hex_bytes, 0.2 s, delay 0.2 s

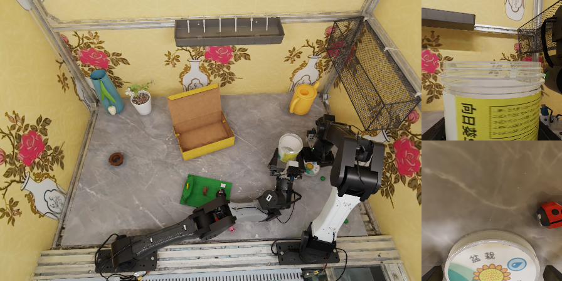R 398 900 467, 1 100 0, 100 -1 -2, 88. L 266 767 446, 16 -40 90, 99 2 -16, 72. Camera 919, -1 84 55, 100 2 0

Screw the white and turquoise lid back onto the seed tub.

8008007FB8008008000008008008008008008004E0
